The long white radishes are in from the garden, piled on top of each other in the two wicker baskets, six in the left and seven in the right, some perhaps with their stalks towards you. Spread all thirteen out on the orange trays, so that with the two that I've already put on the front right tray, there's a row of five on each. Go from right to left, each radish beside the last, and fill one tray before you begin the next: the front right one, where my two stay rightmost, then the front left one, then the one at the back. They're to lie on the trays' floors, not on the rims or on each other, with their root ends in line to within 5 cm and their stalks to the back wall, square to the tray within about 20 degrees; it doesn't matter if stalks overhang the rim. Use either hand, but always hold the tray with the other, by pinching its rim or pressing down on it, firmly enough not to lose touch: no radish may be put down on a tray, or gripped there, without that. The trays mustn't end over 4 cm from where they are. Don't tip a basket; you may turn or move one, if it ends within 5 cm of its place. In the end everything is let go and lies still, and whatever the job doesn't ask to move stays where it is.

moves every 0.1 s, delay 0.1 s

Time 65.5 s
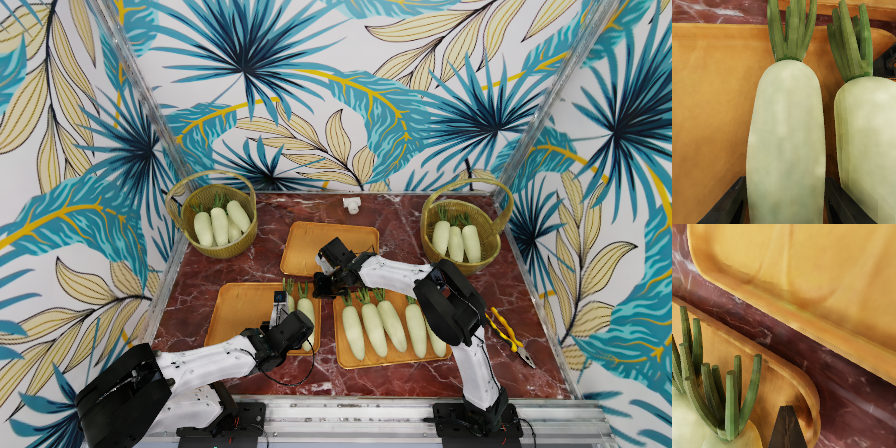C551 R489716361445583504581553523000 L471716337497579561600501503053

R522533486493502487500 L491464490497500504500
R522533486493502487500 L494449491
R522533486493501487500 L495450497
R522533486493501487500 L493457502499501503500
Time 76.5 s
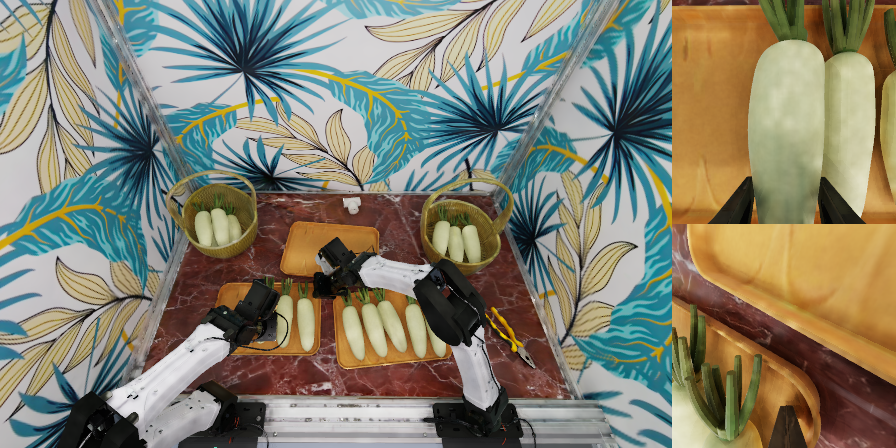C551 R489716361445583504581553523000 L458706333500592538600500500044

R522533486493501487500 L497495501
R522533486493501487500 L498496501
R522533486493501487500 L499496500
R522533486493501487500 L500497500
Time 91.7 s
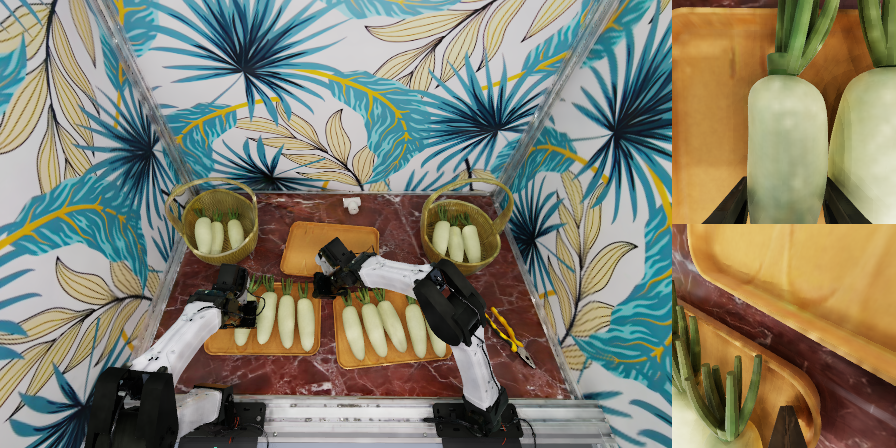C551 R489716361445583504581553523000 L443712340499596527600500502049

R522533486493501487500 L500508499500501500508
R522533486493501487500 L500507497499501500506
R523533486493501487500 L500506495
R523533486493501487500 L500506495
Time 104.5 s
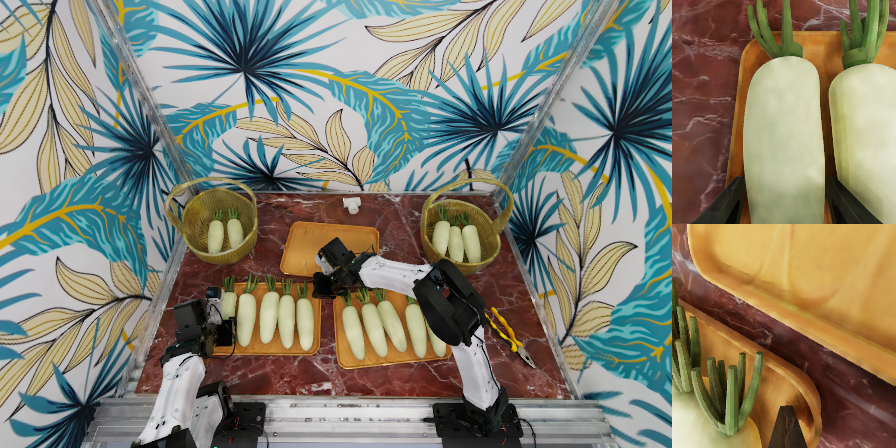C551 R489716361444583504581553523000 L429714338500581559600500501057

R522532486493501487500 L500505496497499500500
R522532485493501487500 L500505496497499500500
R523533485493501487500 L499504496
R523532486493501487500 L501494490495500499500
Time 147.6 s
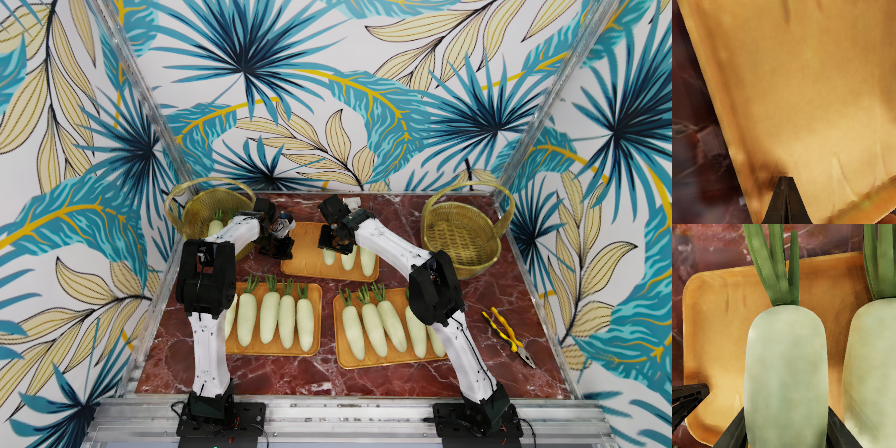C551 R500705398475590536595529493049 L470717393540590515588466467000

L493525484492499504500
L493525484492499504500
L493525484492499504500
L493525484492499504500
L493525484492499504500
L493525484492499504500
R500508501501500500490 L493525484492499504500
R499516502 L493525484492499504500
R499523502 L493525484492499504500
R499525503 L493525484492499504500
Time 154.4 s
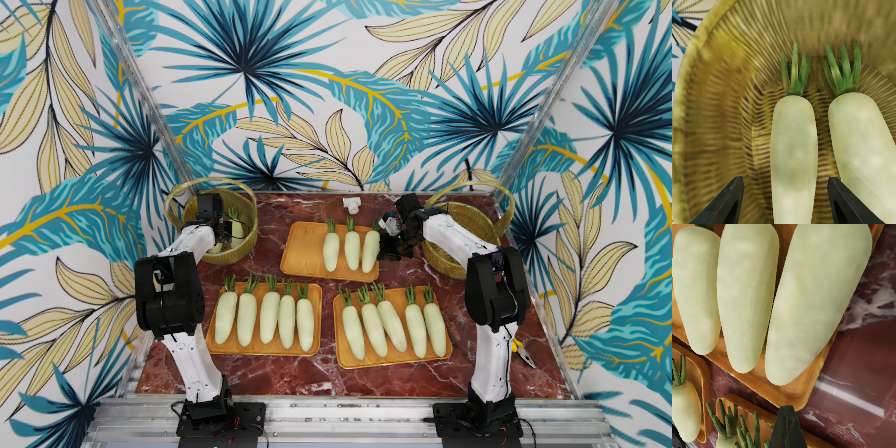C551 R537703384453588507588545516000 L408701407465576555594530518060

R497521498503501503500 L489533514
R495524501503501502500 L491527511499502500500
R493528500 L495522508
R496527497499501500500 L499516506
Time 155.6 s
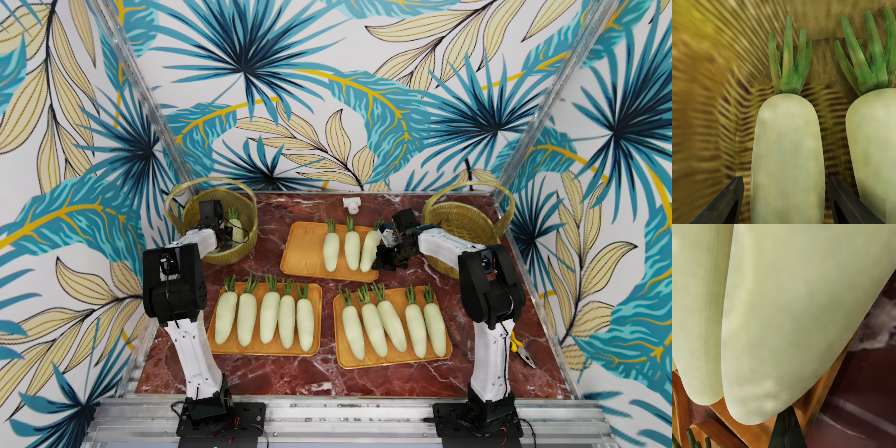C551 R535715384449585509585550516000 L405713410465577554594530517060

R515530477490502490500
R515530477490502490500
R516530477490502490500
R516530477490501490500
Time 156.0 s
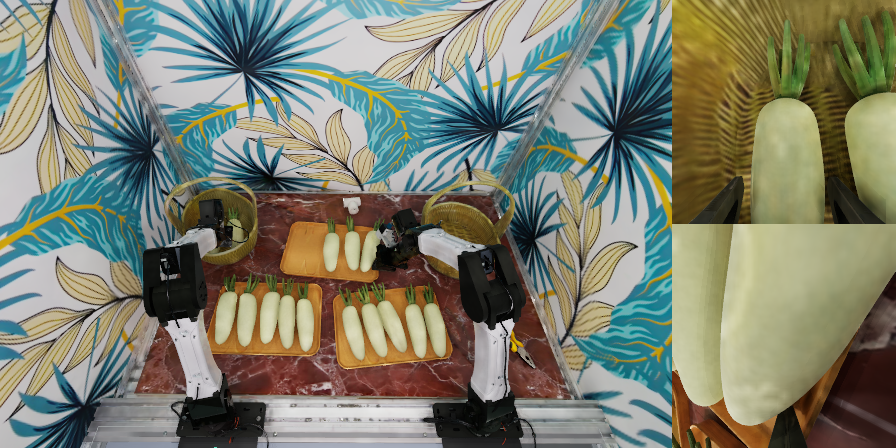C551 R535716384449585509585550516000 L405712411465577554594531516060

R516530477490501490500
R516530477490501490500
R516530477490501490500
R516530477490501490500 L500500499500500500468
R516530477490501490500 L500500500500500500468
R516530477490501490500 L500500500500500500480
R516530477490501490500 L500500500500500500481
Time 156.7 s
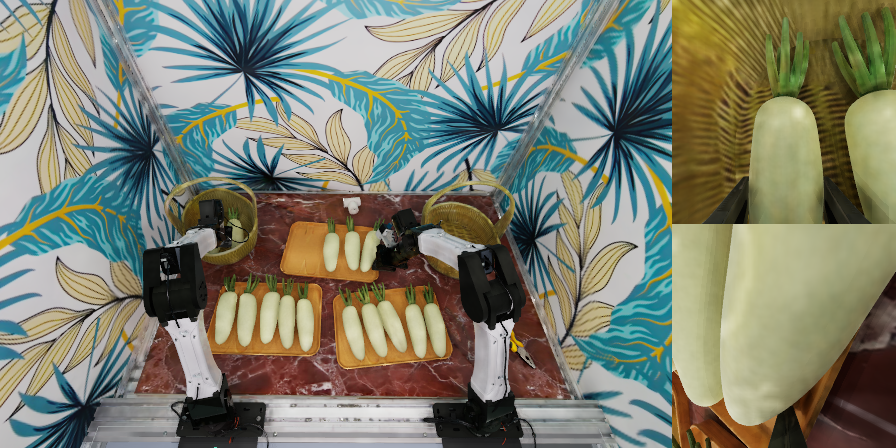C551 R535716384449585509585550516000 L405712411465577554594531516049

R516530477490501490500 L500500500500500500481
R516530477490501490500 L500490506505503503490
R516530477490501490500 L500481512510507506490
R516530477490501490500 L501467518517511509490
R516530477490501490500 L502454521523514510490
R516530477490501490500 L503438523529516511490
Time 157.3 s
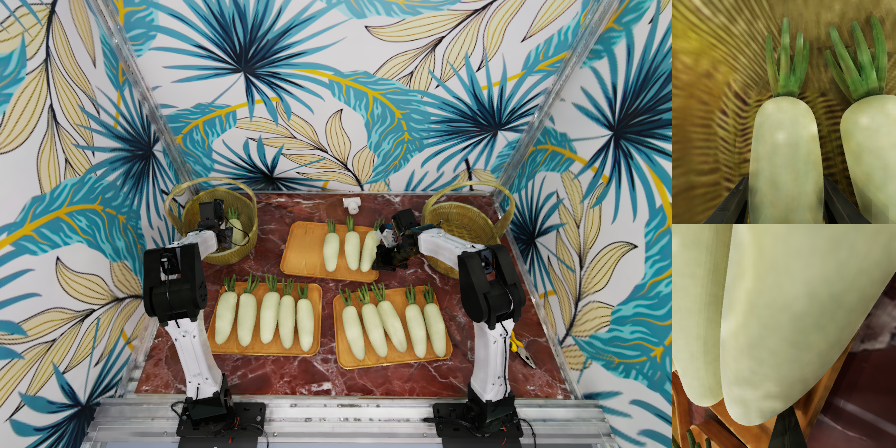C551 R535716384449585509585550516000 L405712412466573559593534512049

R516530477490501490500 L504425524533518511490
R516530477490501490500 L507417515537519511490
R516530477490501490500 L511415504538520510490
R516530477490501490500 L512424491532516507490
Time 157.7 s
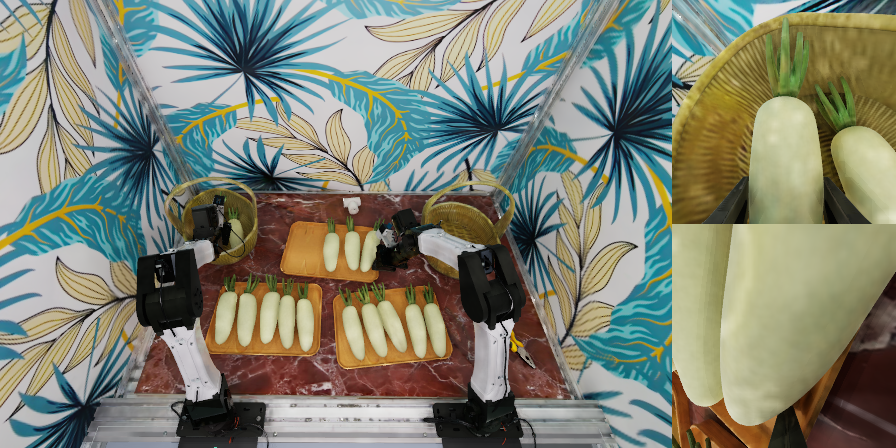C551 R535716384449585509585550516000 L406701415472555579592539505049

R516530477490501490500 L512430485527512505490
R516530477490501490500 L512441477514503501490
R516530477490501490500 L512453469503496498490
R516530477490501490500 L517466456491489493490
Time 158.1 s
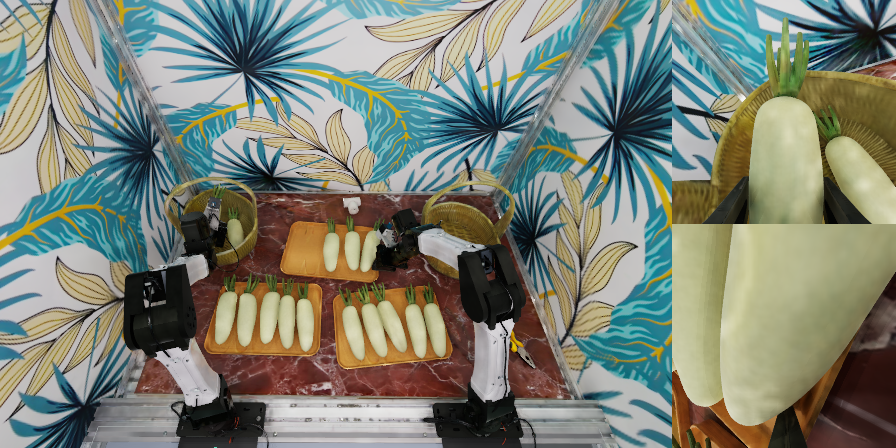C551 R535716384449585509585550516000 L409688409478541589591541504049

R516530477490501490500 L523482443481483489490
R516530477490501490500 L533496432473480486490
R516530477490501490500 L536501426468479485490
R516530477490501490500 L540498432470481485490
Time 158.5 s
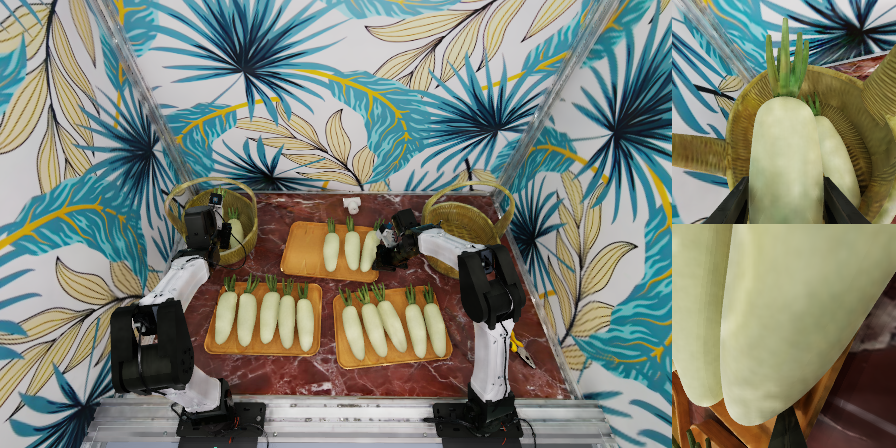C551 R535716384449585509585550516000 L419679396474556579594534507049

R516530477490501490500 L542495437474484485490
R516530477490501490500 L550500452480490486490
R516530477490501490500 L556504464485495486490
R516530477490501490500 L558508485492499488490
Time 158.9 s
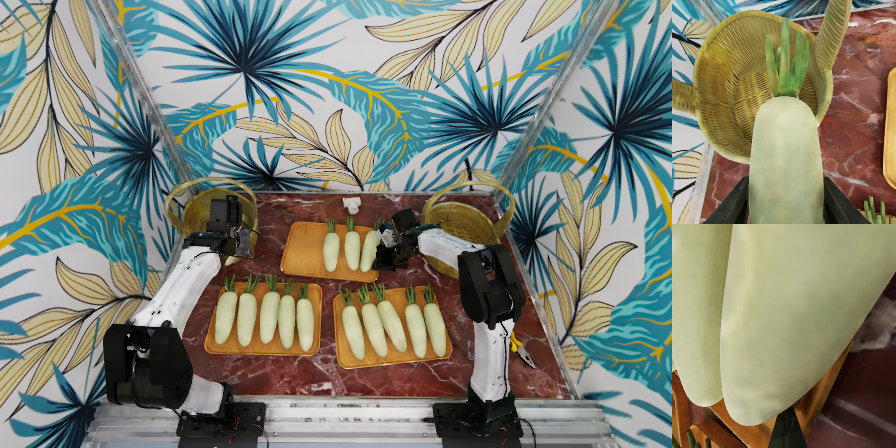C551 R535716384449585509585550516000 L436677383478576561597523507049

R516530477490501490500 L558511503496501489490
R516530477490501490500 L560521522499503490490
R516530477490501490500 L564527533500504490490
R516530477490501490500 L567528538501505489490
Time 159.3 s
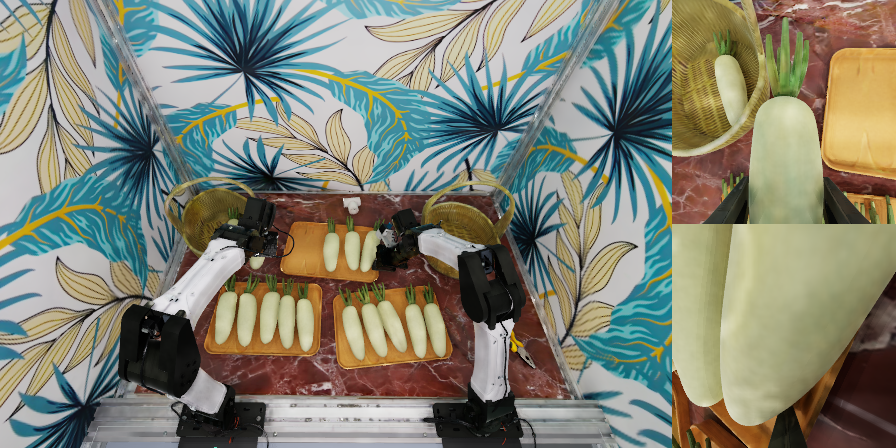C551 R535716384449585509585550516000 L455683383487582555599515500049

R516530477490501490500 L570523541503505488490
R516530477490501490500 L567518539503504488490
R516530477490501490500 L563516536503504489490
R516530477490501490500 L552513530503503491490
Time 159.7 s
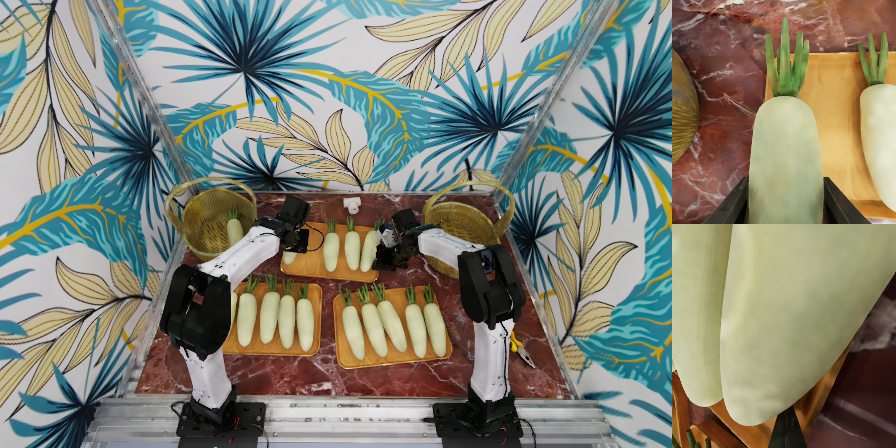C551 R535716384449585509585550516000 L476695394498585553599507492049

R516530477490501490500 L542512525503503492490
R516530477490501490500 L527514517503501494490
R516530477490501490500 L517516512504500496490
R516530477490501490500 L508513506503500497490
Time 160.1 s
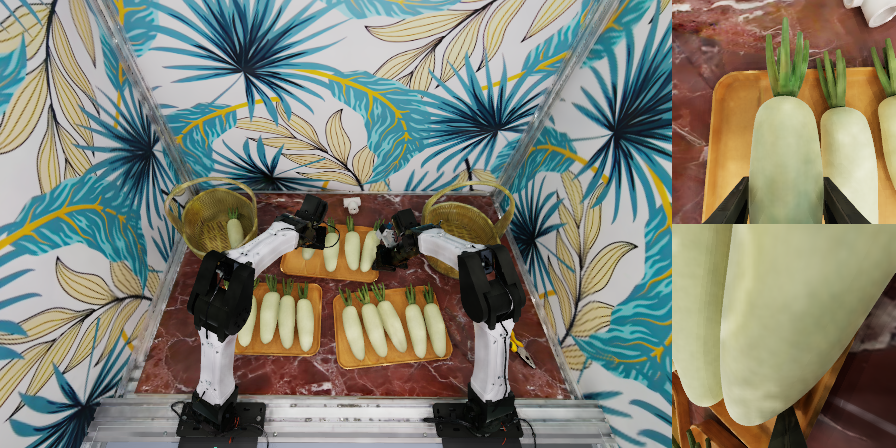C551 R535716384449585509585550516000 L487701401504585553599502488049

R516530477490501490500 L505511501502499498490
R516530477490501490500 L503509498
R516530477490501490500 L503507498
R516530477490501490500 L502505499
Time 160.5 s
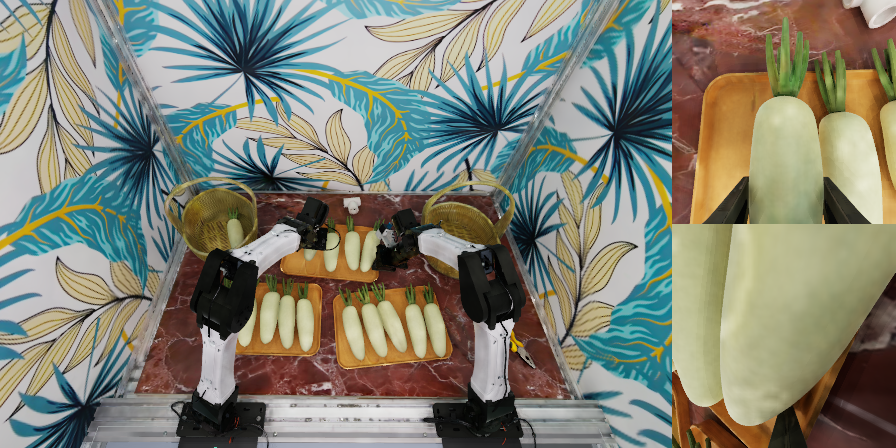C551 R535716384449585509585550516000 L488703402505584554599501488049

R516530477490501490500 L502505499
R516530477490501490500 L502505498
R516530477490501490500 L502505498
R516530477490501490500 L502505498
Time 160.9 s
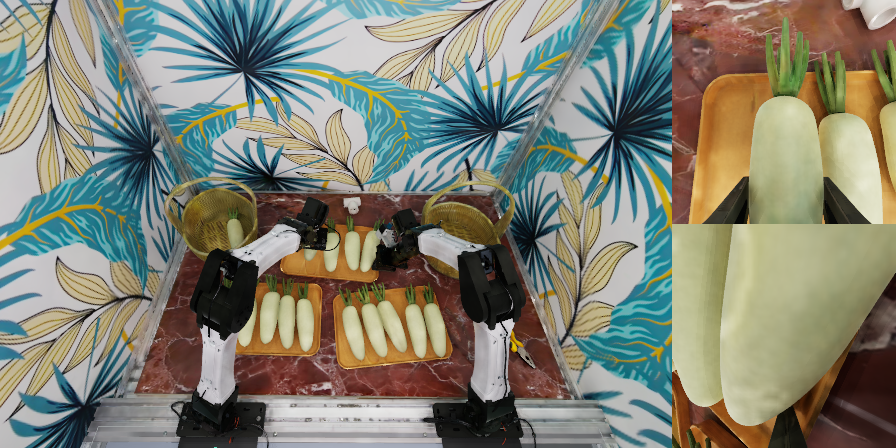C551 R535716384449585509585550516000 L488704402505584554599501488049

R516530477490501490500 L502503499
R516530477490501490500 L502501500
R516530477490501490500
R516530477490501490500
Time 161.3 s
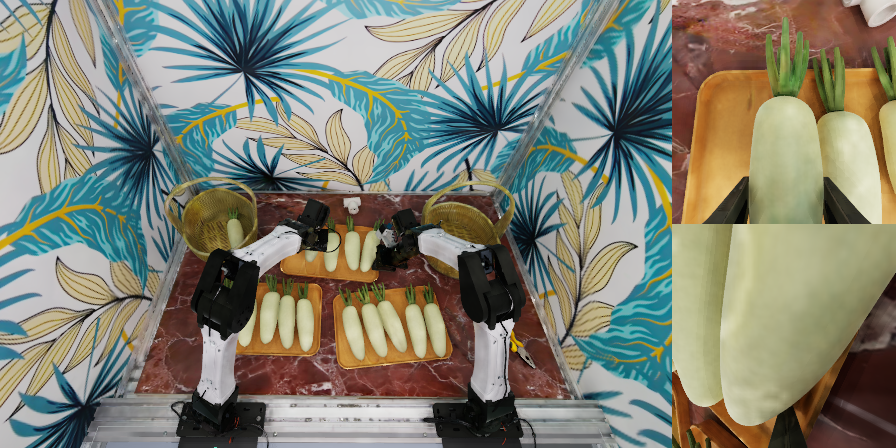C551 R535716384449585509585550516000 L489705402506584554599500489049

R516530477490501490500
R516530477490501490500
R516530477490501490500 L500508501
R516530477490501490500 L501515502502500500490
R516530477490501490500 L500522502
R516530477490501490500 L500524501
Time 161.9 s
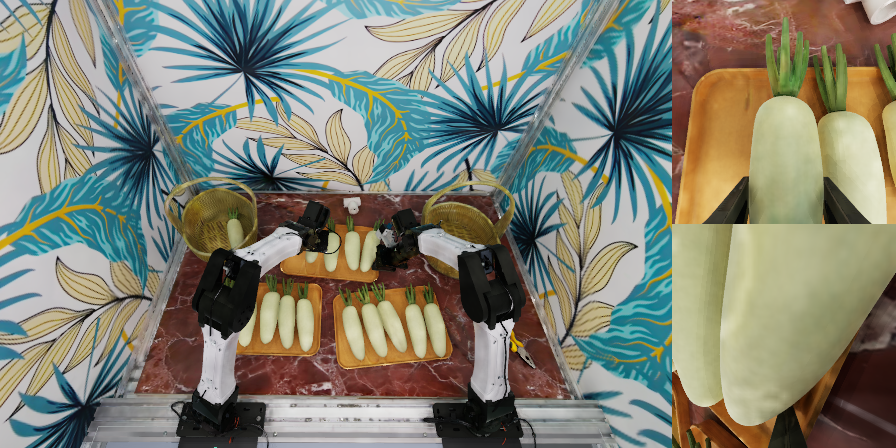C551 R535716384449585509585550516000 L489707402506583555599500489049

R516530477490501490500 L499521500499500501490
R516530477490501490500 L497522496496500502490
R516530477490501490500 L496519493495500502514
R516530477490501490500 L495517490494500503508
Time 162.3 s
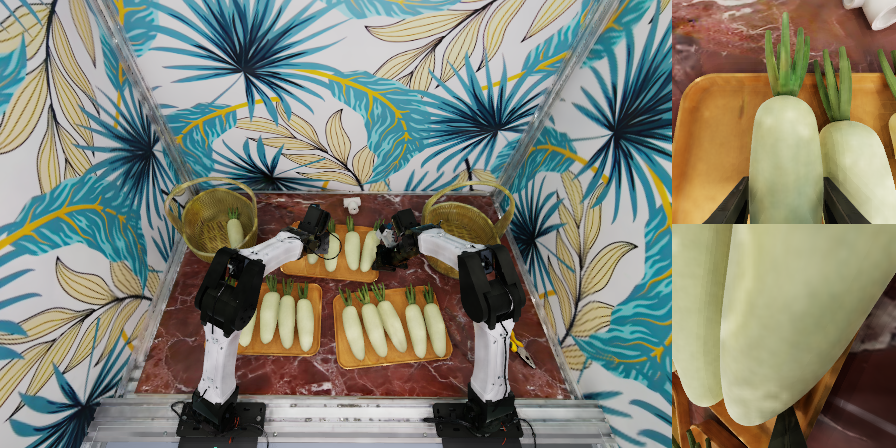C551 R535716384449585509585550516000 L490710404507581559599499489049

R516530477490501490500 L495516490494500503506
R516530477490501490500 L497509493496501502500
R516530477490501490500 L498504495497501501500
R516530477490501490500 L498503495
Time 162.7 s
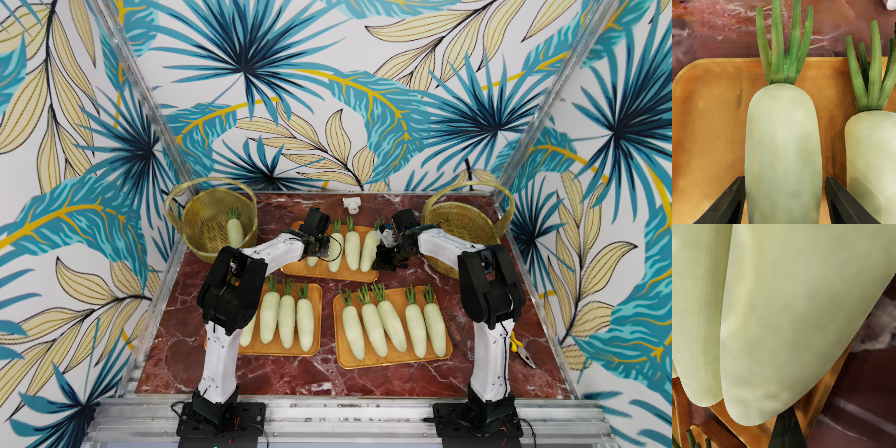C551 R535716384449585509585550516000 L489713403506582556599500490056

R516530477490501490500 L498503496
R516530477490501490500 L497490492497500501500
R516530477490501490500 L496477489496500502500
R516530477490501490500 L495457488
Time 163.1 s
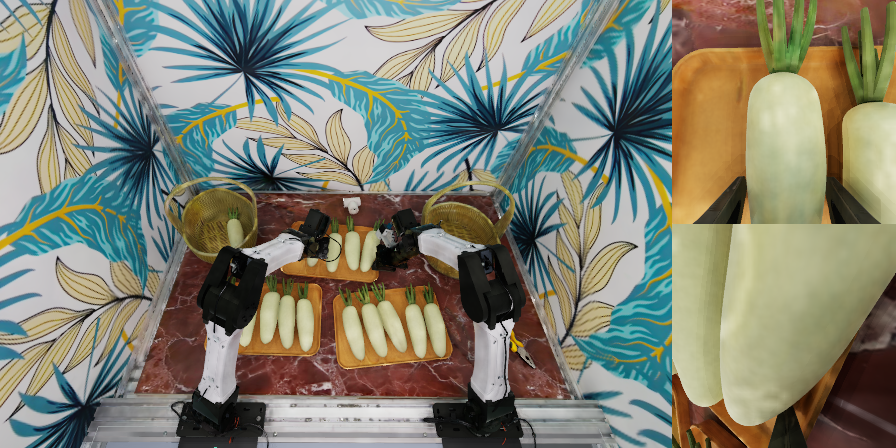C551 R535716384449585509585550516000 L488715401504585553599502489056

R516530477490501490500 L497435491
R516530477490501490500 L491423497506498496500
R516530477490501490500 L484424500509497495500
R516530477490501490500 L463440499509493495506
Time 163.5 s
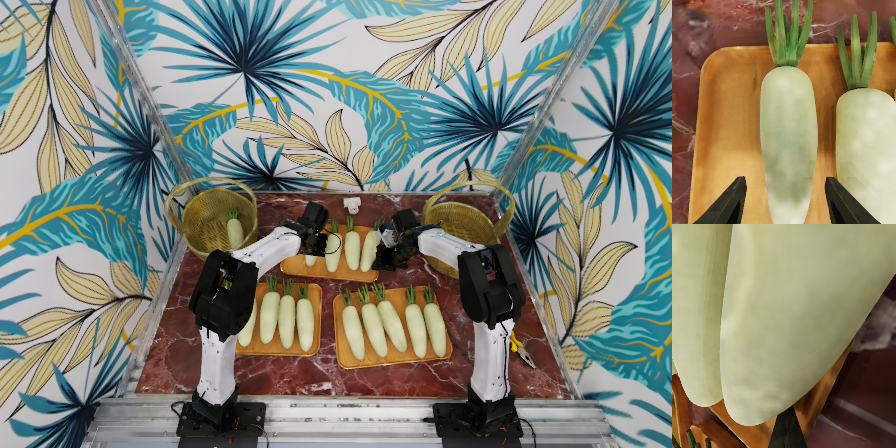C551 R535716384449585509585550516000 L487706397503587550599503489056

R516530477490501490500 L445453498508490495506
R516530477490501490500 L425461496507487496500
R516530477490501490500 L418459496508486497500
R516530477490501490500 L418461499511486498500
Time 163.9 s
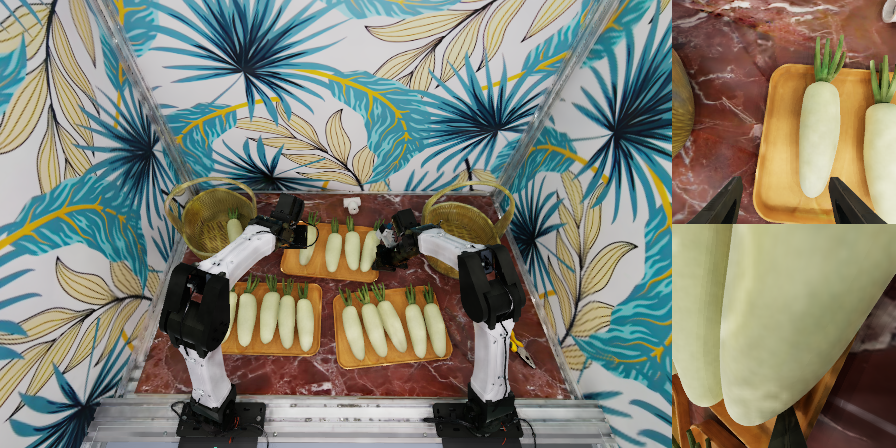C551 R535716384448585509585550516000 L469693396500584555600499502062

R516530477490501490500 L418466501512486500500
R516530477490501490500 L424481504512486502500
R516530477490501490500 L429491508511487504500
R516530477490501490500 L445495509510490504500
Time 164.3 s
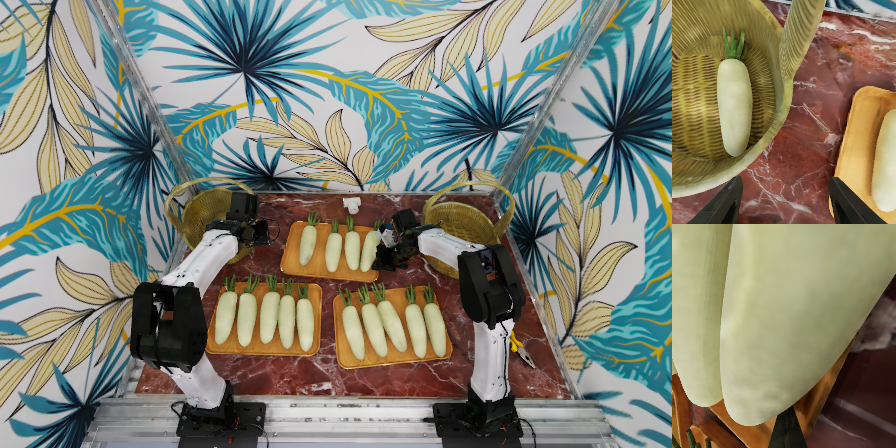C551 R535716384448585509585550516000 L442689394489581557598499521062

R516530477490501490500 L455492509510492504500
R516530477490501490500 L471488509509495503500
R516530477490501490500 L481488508507497503500
R516530477490501490500 L489486507506498503500
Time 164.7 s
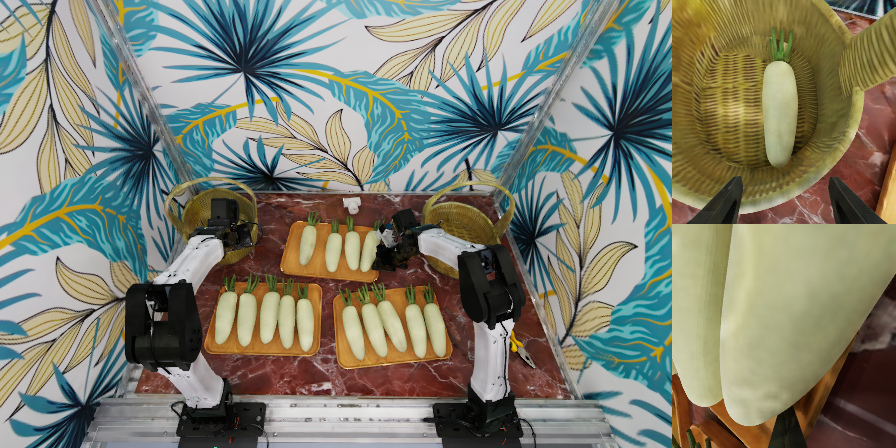C551 R535716384448585509585550516000 L429692395482579558596500529062

R516530477490501490500 L492487506506499503500
R516530477490501490500 L492487506505499502500
R516530477490501490500 L493488505505499502500
R516530477490501490500 L493487505505499502500
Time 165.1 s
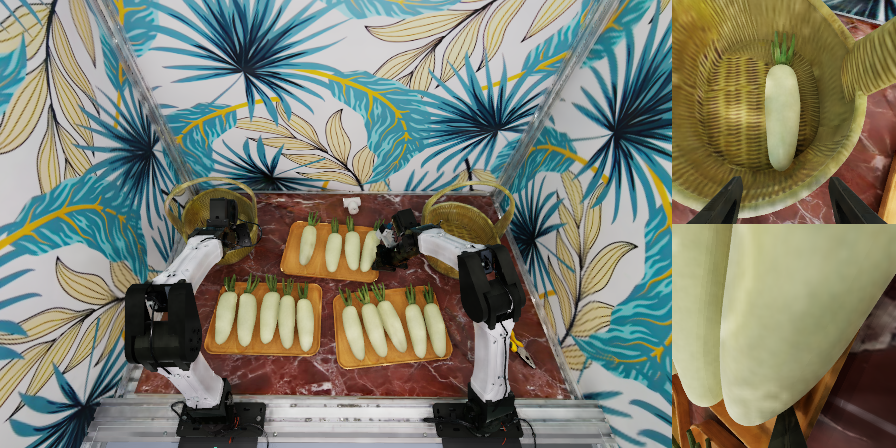C551 R535716384448585509585550516000 L429692395482579559596500530062

R516530477490501490500 L493487505505499502500
R516530477490501490500 L493488505505499502500
R516530477490501490500 L495489504504499502500
R516530477490501490500 L498491502503500501500
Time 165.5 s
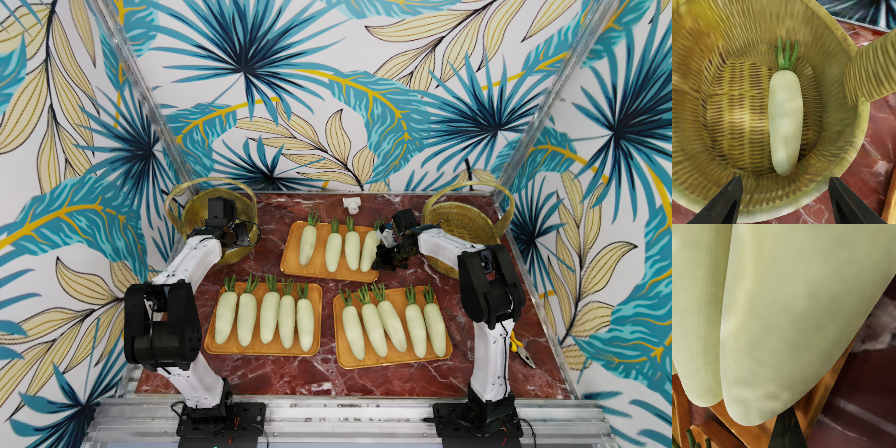C551 R535716384448585509585550516000 L427691396481577560595500530062

R516530477490501490500 L500492501
R516530477490501490500 L500494500
R516530477490501490500 L500496500
R516530477490501490500
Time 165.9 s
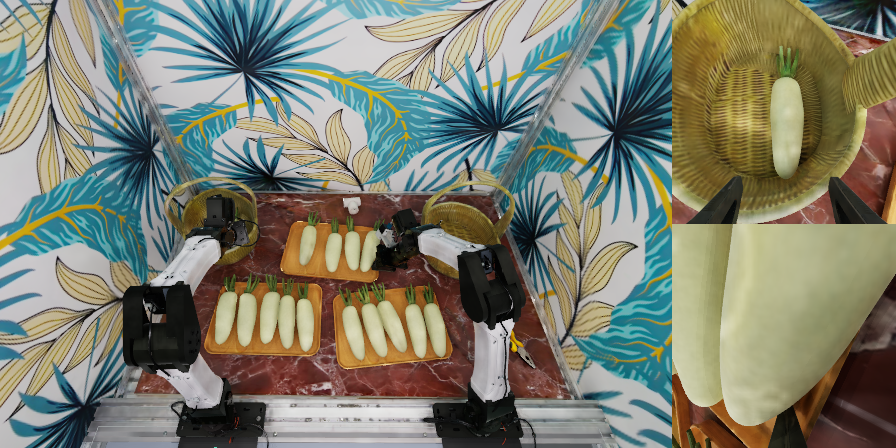C551 R535716384448585509585550516000 L427689396480576562595500530062

R516530477490501490500
R516530477490501490500
R516530477490501490500 L503504505501502492500
R516530477490501490500 L507507511503504483500
R516530477490501490500 L502513518504505473500
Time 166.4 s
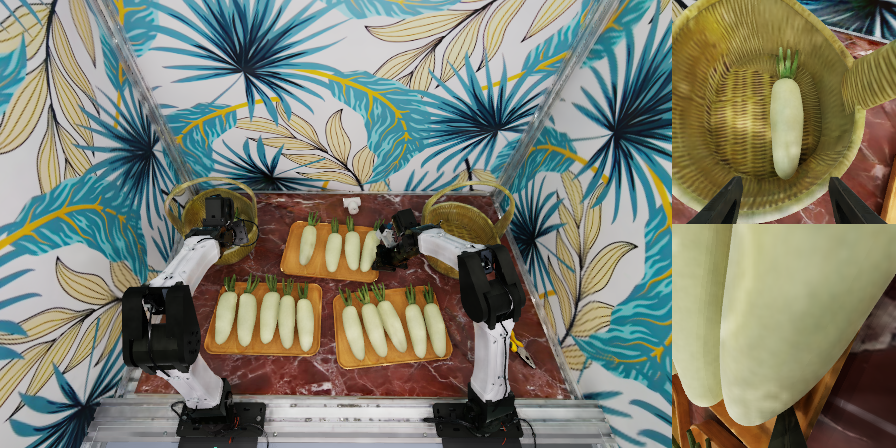C551 R535716384448585509585550516000 L427689397482576563595498530062

R516530477490501490500 L500520523505506466500
R516530477490501490500 L494530527502505469500
R516530477490501490500 L493533528500504474500
R516529477490501490500 L497531530499503484500
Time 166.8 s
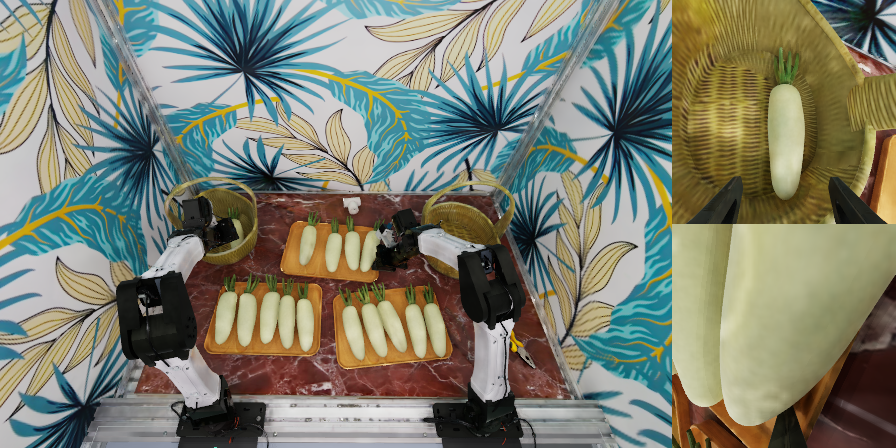C551 R535716384448585509585550516000 L421692400498576565593476530062

R516530477490501490500 L499528530498502492500
R516530477490501490500 L504529529499502496500
R516530477490501490500 L506532528
R516530477490501490500 L510535524499501497500
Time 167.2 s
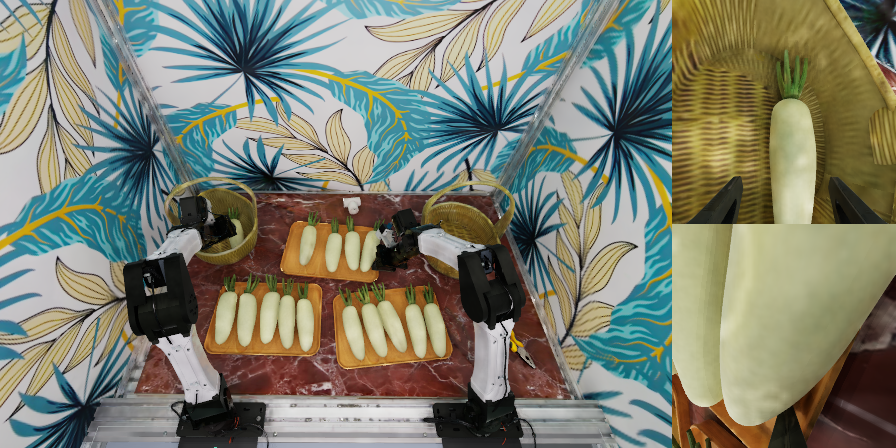C551 R535716384448585509585550516000 L417701409506576564590468529062

R516530477490501490500 L512536522
R516530477490502490500 L513529517
R516530477490501490500 L512522513499501498500
R516530477490501490500 L508516508
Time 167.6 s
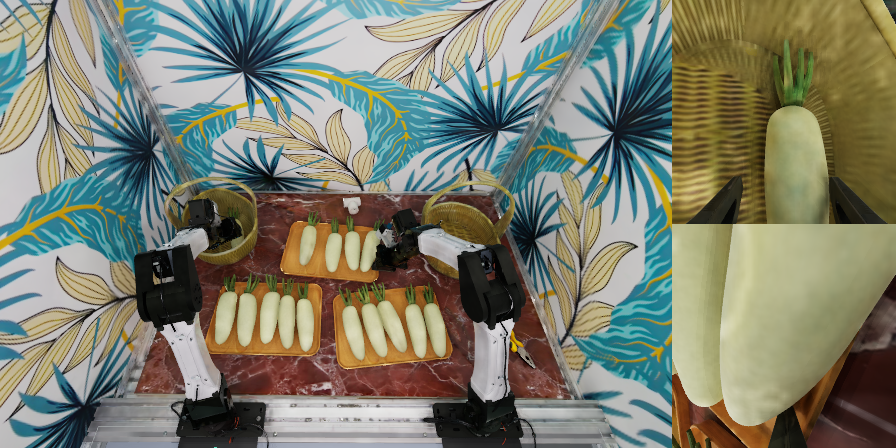C551 R535716384448585509585550516000 L419709414508576564590467528062

R516529477490501490500 L506514506
R516530477490501490500 L506513505
R516530477490501490500 L506513505498500498500
R516530477490501490500 L507513504498500497500
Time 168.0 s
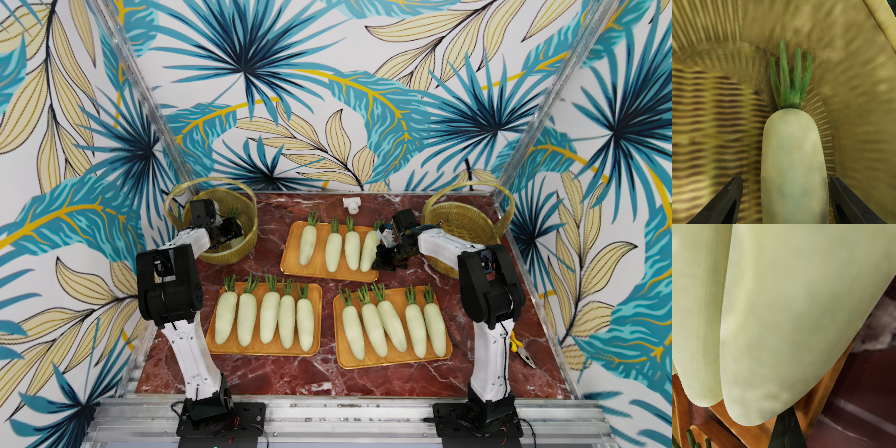C551 R535716384448585509585550516000 L419710414507576564590467528062

R516530477490501490500 L507513504498500497500
R516530477490502490500 L506512502498500498500
R516530477490501490500 L505507501
R516530477490501490500 L502501501
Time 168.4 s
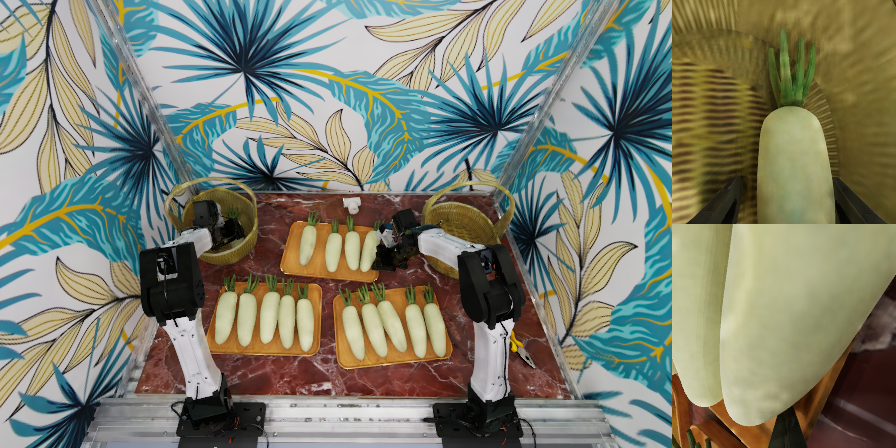C551 R535716384448585509585550516000 L420713415508577563590467529062

R516530477490501490500 L500498502
R516530477490501490500
R516530477490501490500
R516530477490501490500
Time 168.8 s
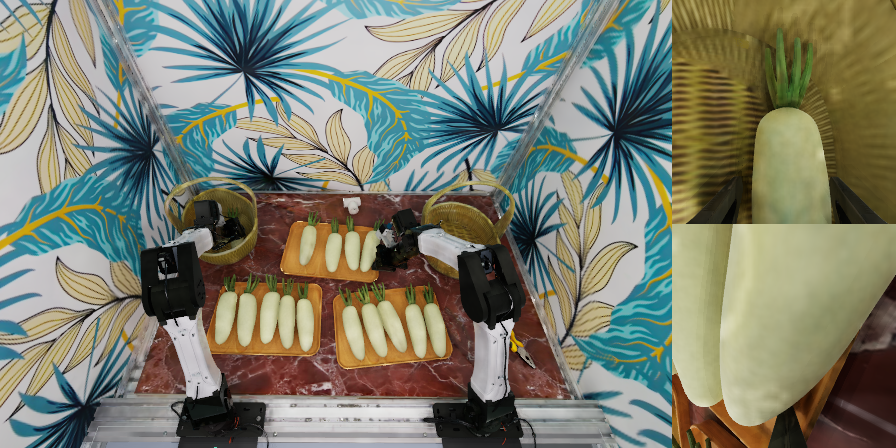C551 R535716384448585509585550516000 L421713416509577563590466529062

R516530477490502490500
R516530477490501490500
R516530477490501490500
R516530477490501490500
R516529477490501490500
R516529477490501490500
R516530477490501490500
R516530477490501490500 L500501499499500500466
R516530477490501490500 L500501499499500500466
R516530477490501490500 L500501499499500500481
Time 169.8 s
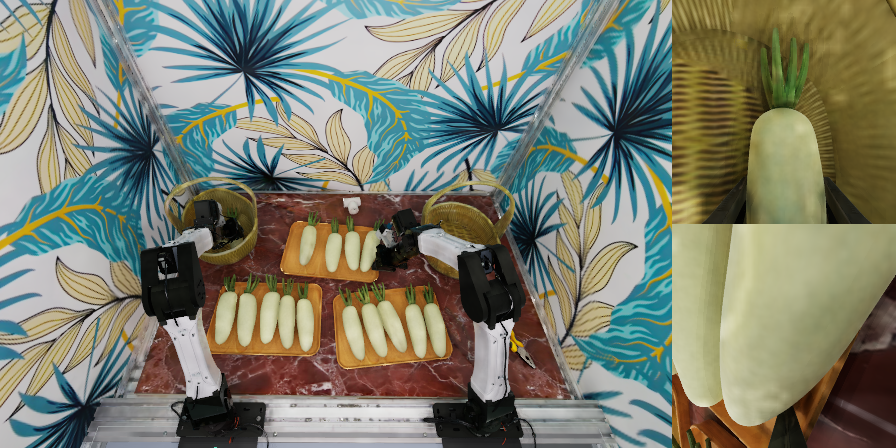C551 R535716384448585509585550516000 L421713416509577563590466529049

R516530477490501490500 L500501499499500500480
R516529477490501490500 L500501499499500500480
R516529477490501490500 L494491505505497503490
R516530477490501490500 L489482511512494505490
R516530477490501490500 L482468516520490509490
R516530477490501490500 L479456517527487512490
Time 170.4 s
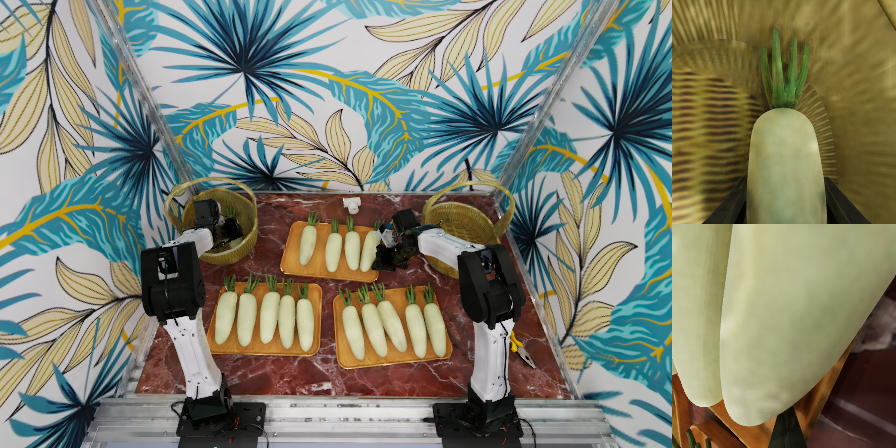C551 R535716384448585509585550516000 L419712417505575566590467530049

R516529477490501490500 L478441517532485514490
R516529477490501490500 L477428518536484516490
R516529477490502490500 L481415510539484519490
R516530477490501490500 L484408501541484521490
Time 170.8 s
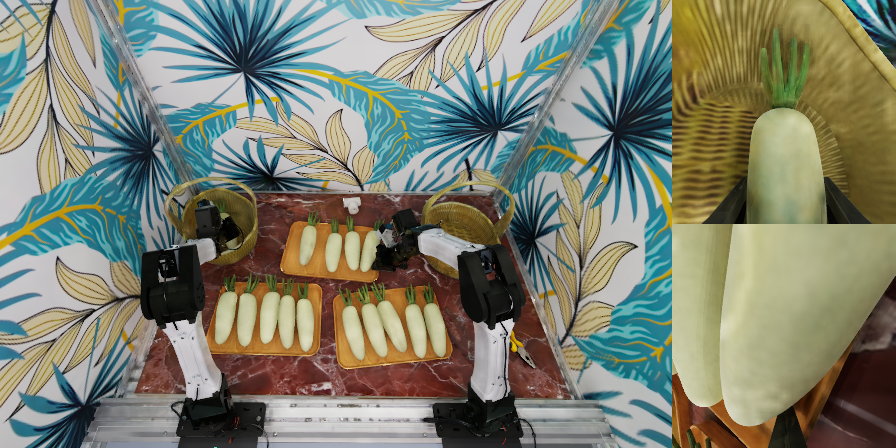C551 R535716384448585509585550516000 L414707419488560579589472535049

R516530477490501490500 L491413488538486520490
R516530477490501490500 L496417483534488519490
R516530477490501490500 L501432479521494515490
R516530477490501490500 L506444478510499510490
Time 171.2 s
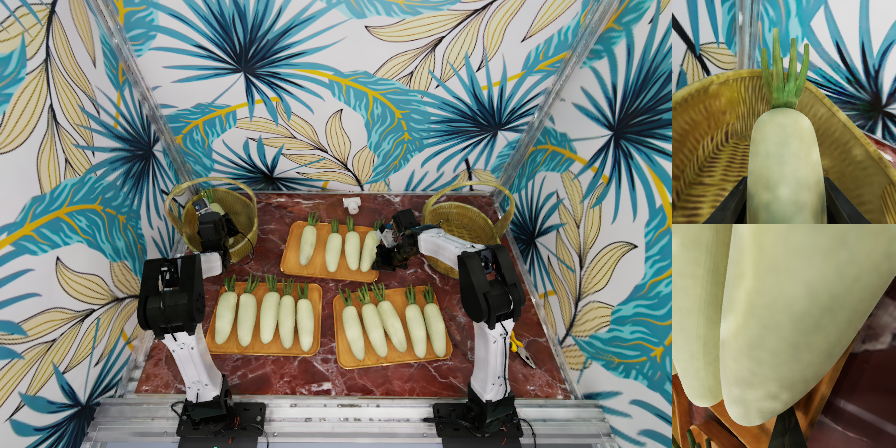C551 R535716384448585509585550516000 L412693416470535589589478539049

R516530477490501490500 L511452471496504504490
R516530477490501490500 L517463462484508500490
R516529477490501490500 L528480452475513497490
R516529477490501490500 L537494447469516496490
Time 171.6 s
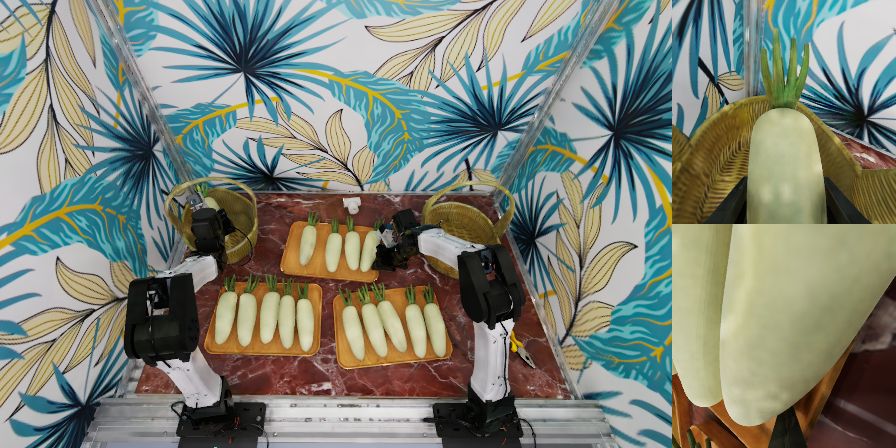C551 R535716384448585509585550516000 L414680410469533589590481539049

R516530477490501490500 L547506441465519495490
R516530477490501490500 L555512434461520495490
R516530477490501490500 L555510435463520497490
R516530477490501490500 L553506439466519498490
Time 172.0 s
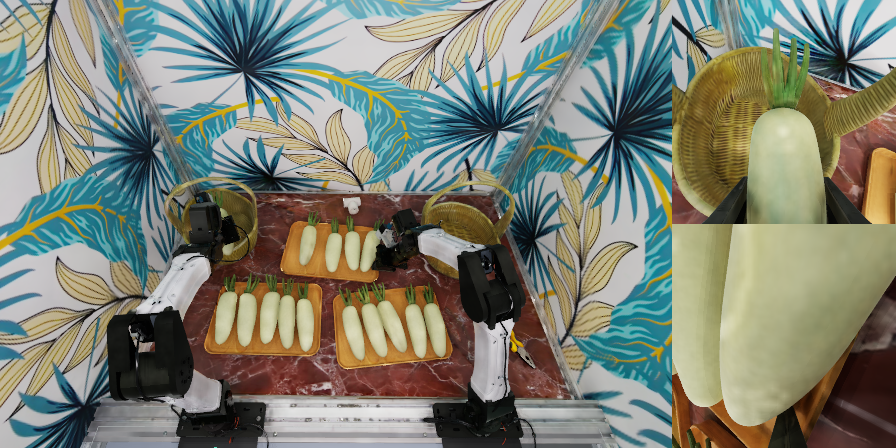C551 R534716384448585509585550516000 L427677394485562577595488528049

R516529477490501490500 L551505457475518501490
R516530477490501490500 L551507471481517503490
R516530477490501490500 L549511493489515504490
R516529477490501490500 L545515511494513504490
